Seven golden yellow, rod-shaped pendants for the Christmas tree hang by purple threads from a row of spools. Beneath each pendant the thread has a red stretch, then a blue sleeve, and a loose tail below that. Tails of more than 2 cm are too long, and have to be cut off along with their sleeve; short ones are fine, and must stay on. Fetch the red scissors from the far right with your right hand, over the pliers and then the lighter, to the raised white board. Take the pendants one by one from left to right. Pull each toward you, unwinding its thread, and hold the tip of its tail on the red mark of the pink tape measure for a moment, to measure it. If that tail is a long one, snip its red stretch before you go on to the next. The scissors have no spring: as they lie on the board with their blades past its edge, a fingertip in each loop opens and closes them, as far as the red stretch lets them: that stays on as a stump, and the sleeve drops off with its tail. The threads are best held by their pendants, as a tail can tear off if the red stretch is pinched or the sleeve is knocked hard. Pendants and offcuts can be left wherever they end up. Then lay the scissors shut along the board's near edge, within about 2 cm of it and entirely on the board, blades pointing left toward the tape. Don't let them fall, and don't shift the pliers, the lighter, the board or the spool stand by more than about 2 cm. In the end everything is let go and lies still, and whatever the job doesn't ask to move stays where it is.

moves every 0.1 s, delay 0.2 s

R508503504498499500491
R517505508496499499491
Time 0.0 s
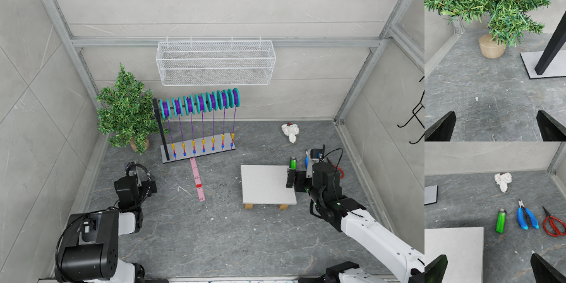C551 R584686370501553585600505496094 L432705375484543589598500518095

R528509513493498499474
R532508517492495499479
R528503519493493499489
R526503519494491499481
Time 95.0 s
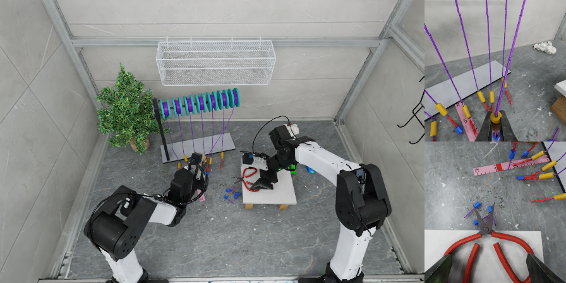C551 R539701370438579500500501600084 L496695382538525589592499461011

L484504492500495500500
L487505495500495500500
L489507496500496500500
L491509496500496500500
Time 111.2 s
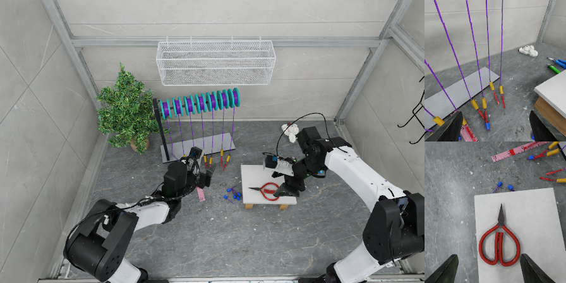C551 R556687354444583499511509599070 L498685379550525583586499448079

R491480515510499507500
R492485511507499506500
R494491506504499504500
R496497503
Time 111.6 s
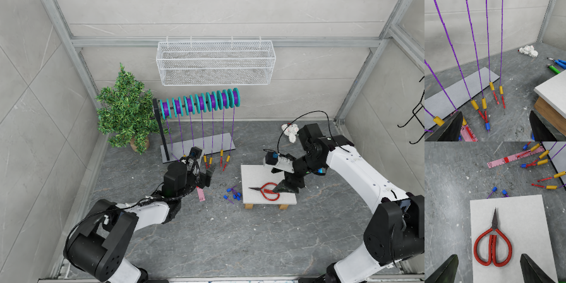C551 R555683357441581504511503599070 L498685379550525583586499448079

hold
hold
hold
hold
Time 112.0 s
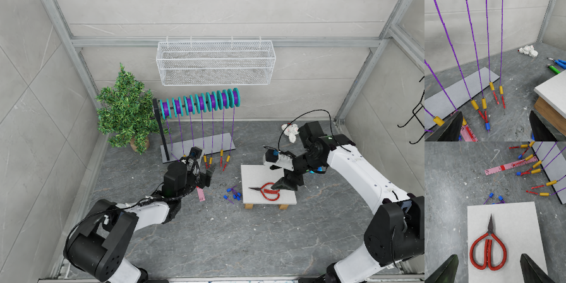C551 R554681358439579506510500599070 L498685379550525583586499448079

hold
hold
hold
hold
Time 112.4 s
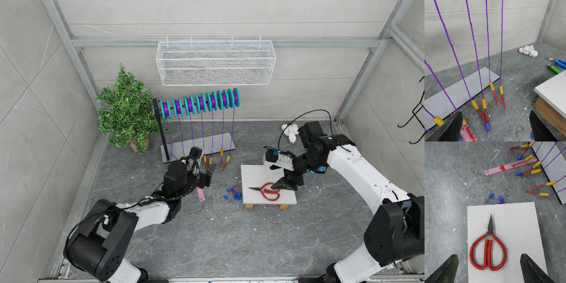C551 R554681358439579506510500599070 L498685379550525583586499448079

hold
hold
hold
hold
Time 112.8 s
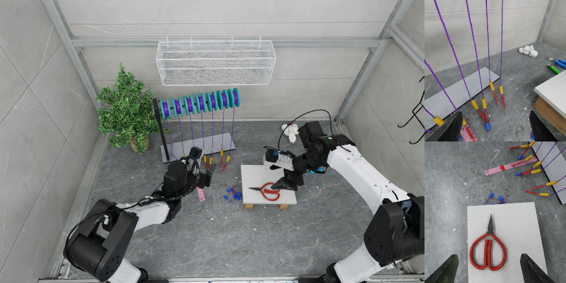C551 R554681358439579506510500599070 L498685379550525583586499448079

hold
hold
hold
hold
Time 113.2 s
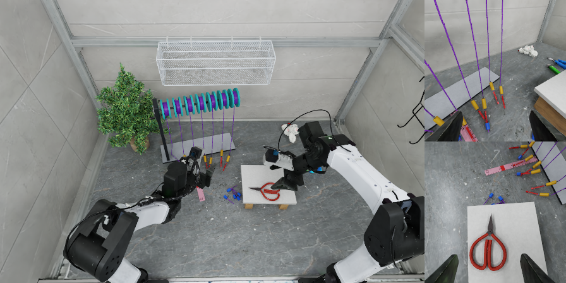C551 R554681358439579506510500599070 L498685379550525583586499448079

done
